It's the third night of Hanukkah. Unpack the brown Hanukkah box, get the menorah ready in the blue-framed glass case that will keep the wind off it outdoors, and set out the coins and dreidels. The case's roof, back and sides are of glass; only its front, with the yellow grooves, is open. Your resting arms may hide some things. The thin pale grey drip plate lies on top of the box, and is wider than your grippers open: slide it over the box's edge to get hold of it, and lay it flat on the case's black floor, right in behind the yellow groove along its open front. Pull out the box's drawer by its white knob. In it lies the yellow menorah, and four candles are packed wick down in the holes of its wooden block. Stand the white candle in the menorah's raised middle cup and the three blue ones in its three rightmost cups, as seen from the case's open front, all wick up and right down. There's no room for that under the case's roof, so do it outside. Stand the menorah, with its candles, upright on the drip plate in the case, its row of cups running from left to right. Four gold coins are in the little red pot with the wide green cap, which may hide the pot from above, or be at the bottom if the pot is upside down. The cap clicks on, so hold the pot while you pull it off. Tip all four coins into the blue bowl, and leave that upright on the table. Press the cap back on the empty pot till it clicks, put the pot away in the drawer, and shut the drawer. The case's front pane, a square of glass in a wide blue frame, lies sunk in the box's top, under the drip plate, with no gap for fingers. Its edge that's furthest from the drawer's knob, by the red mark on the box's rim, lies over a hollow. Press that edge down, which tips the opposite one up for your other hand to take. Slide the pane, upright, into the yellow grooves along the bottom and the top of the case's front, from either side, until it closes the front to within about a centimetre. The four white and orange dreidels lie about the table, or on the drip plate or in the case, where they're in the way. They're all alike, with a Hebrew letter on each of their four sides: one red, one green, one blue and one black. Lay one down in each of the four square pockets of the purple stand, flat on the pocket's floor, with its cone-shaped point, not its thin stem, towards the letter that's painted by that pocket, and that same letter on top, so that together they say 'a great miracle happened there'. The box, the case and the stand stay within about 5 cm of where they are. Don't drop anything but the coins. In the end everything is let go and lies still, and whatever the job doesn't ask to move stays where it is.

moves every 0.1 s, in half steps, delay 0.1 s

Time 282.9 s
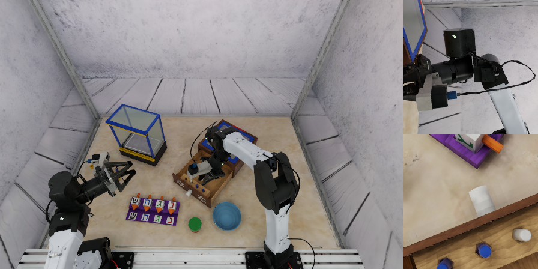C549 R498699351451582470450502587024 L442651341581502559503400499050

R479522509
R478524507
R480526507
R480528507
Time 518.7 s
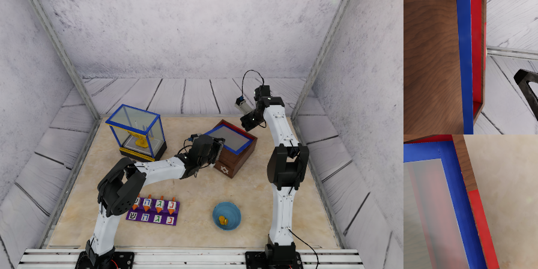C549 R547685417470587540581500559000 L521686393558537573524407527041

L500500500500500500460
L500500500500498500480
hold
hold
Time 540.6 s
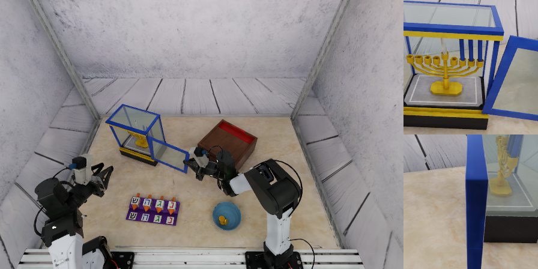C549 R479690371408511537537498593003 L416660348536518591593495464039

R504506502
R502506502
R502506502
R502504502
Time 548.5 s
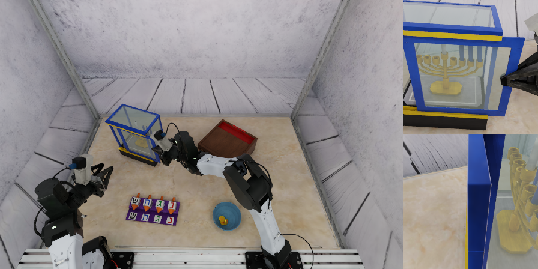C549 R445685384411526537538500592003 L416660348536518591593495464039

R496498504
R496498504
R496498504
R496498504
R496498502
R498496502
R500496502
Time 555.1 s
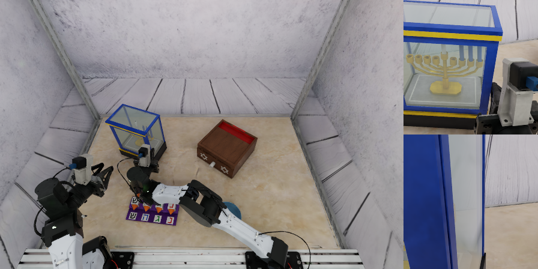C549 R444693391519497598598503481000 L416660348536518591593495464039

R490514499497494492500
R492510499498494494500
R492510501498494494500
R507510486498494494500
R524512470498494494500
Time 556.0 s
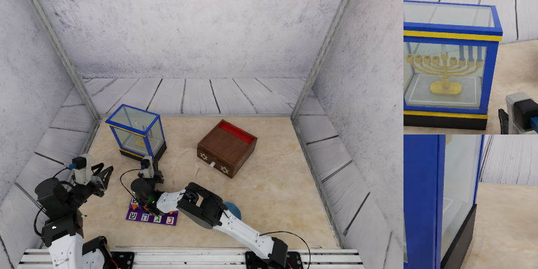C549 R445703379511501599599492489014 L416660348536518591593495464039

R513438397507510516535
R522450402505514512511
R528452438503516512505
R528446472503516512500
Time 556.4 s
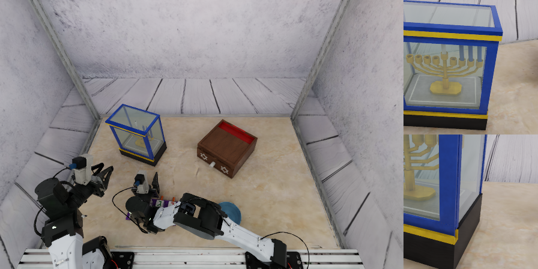C549 R443703362509499600599494491049 L416660348536518591593495464039

R530442498503516512500
R528444506503514512500
R527450508503514510500
R527452508503512508500
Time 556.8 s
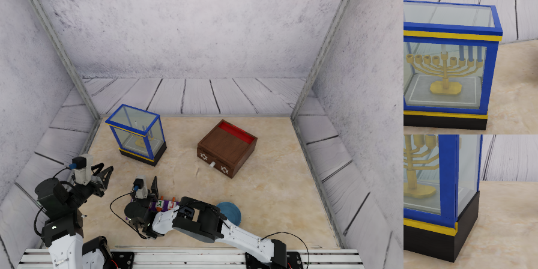C549 R443701361510498599599496490049 L416660348536518591593495464039

R525452508503512508500
R525456508501512508500
R525458508500512506500
R525458508500512506500
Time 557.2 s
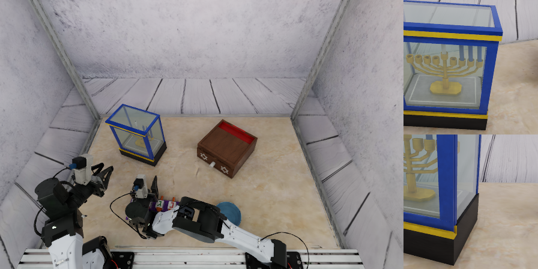C549 R443701361510498599599497490049 L416660348536518591593495464039

R525456508500512506500
R523456509500512506500
R523458509500512506500
R523458509500512506500
R523456509500512506500
R523456509500512506500
R523456509500510506500
R523456509501510508500
R523456509501510508500
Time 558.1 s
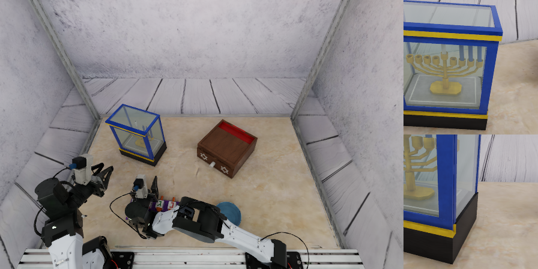C549 R444701361510498599599496490049 L416660348536518591593495464039

R523456509501510508500
R523456509502510506500
R523456509502512506500
R523456509502510506500
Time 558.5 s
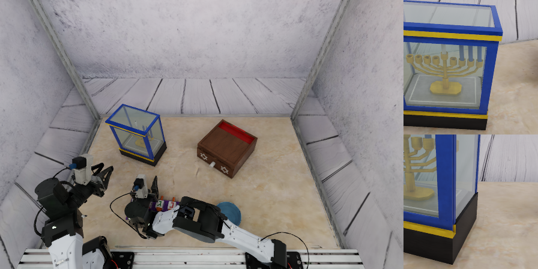C549 R444700361510498599599497490049 L416660348536518591593495464039

R521462509500510506500
R521464509500510506500
R521466509500510504500
R521464509500510506500
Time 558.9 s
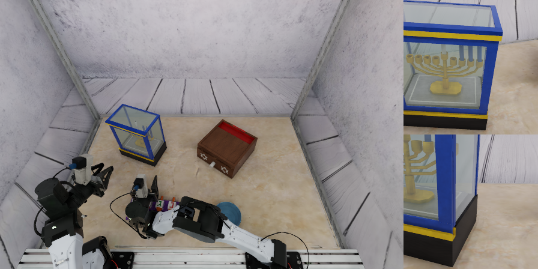C549 R444700361510498599599497489049 L416660348536518591593495464039

R521464509500510506500
R537426510500502506500
R551388513500494506500
R565356512498488506511
R565336514499484512511
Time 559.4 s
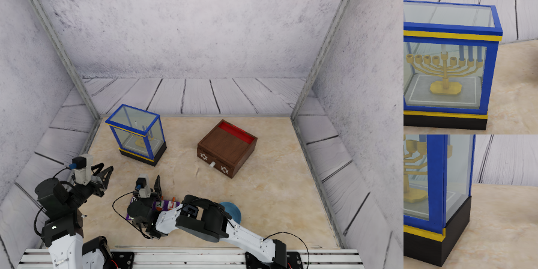C549 R449693360507499600600494493054 L416660348536518591593495464039

R586380490480482507506
R604440465462482498500
R625490444445482490500
R636516433437484484500
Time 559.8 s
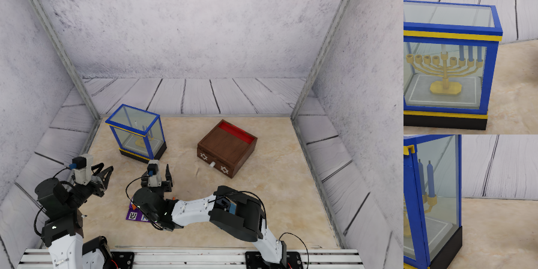C549 R461675357495511599600499506060 L416660348536518591593495464039

R647538422430484478500
R655544414428482475500
R656540410426482475500
R658536410428482475500
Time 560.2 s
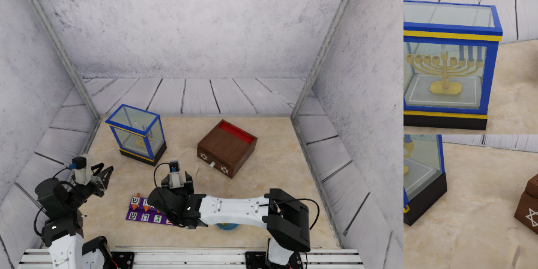C549 R480677345485544588598497518060 L416660348536518591593495464039

R659532412428482475500
R661532411430482472500
R663532411430482472500
R660532405430480472500
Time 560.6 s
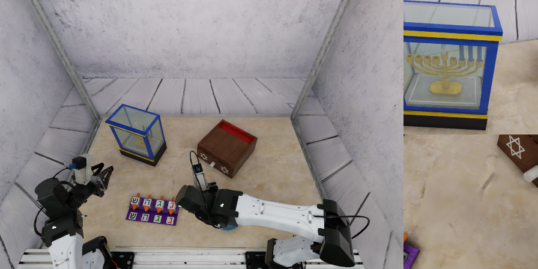C549 R501678332481573566596499529060 L416660348536518591593495464039

R660530403430476472500
R658530400430472470500
R615524422450476475500
R568520443469480482500
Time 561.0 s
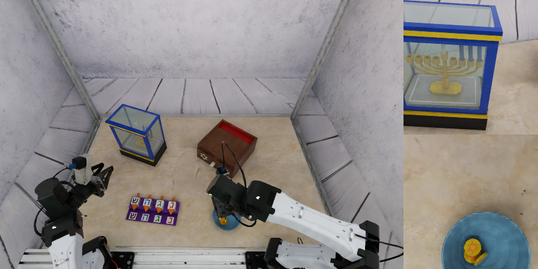C549 R522680321484591538594502534060 L416660348536518591593495464039

R532512466485484487500
R521506485495490490500
R520502495499494492500
R518500499502496494500
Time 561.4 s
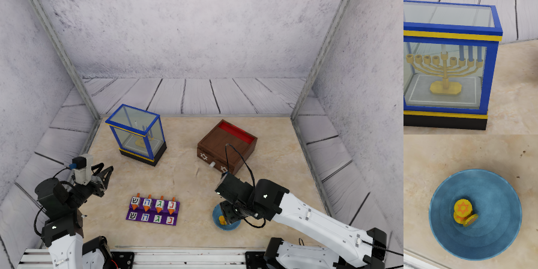C549 R524682317485594529592503539060 L416660348536518591593495464039

R518500501504498494500
R518500503504498494500
R518498503506498494500
R518498503506498494500
R518498503506498494500
R518498503506498494500
R518498505506498496500
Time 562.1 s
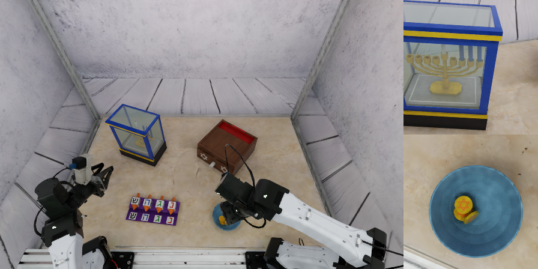C549 R524682316485595528592503540060 L416660348536518591593495464039

R516498505506500496500
R514498505506500496500
R512500505
R512500507
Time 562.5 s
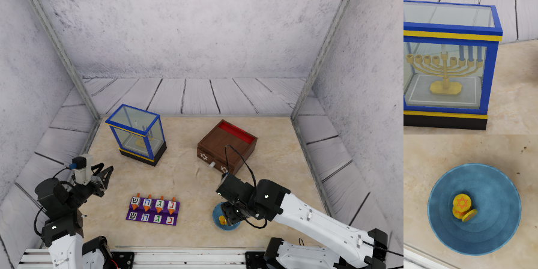C549 R525682316485595528591502541060 L416660348536518591593495464039

R512500507
R512500507
R512500507
R512500507
R512500507
R510500505
R506498504
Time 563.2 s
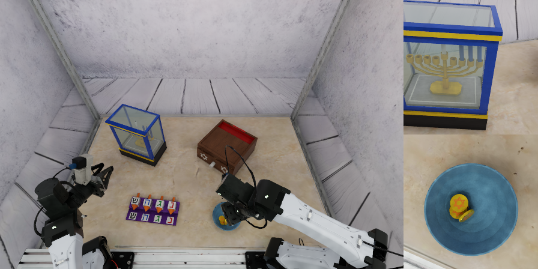C549 R526682316486594530591500542060 L416660348536518591593495464039

R504498502
hold
hold
hold
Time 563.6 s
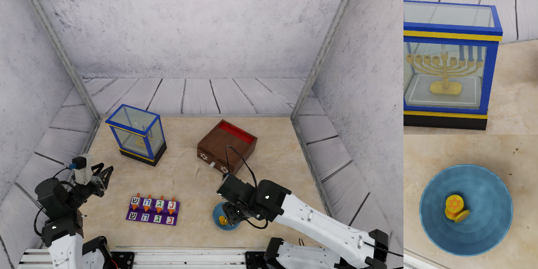C549 R526682317487594531591499541060 L416660348536518591593495464039

hold
hold
hold
hold
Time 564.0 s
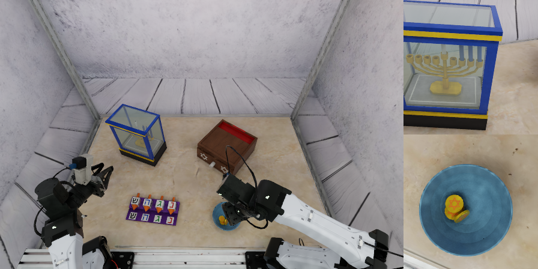C549 R526682316487594531591499541060 L416660348536518591593495464039

hold
hold
hold
hold
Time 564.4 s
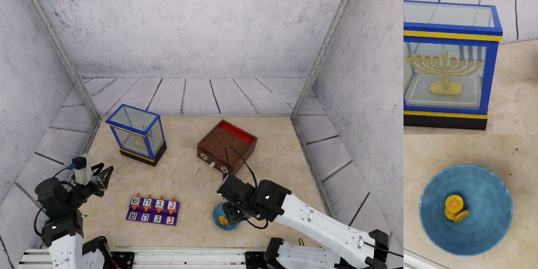C549 R526682316487594531591499541060 L416660348536518591593495464039

hold
hold
hold
hold
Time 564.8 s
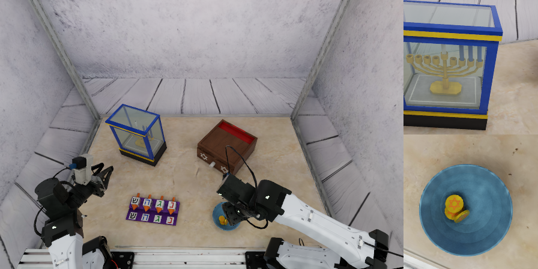C549 R526682317487594531591499541060 L416660348536518591593495464039

done
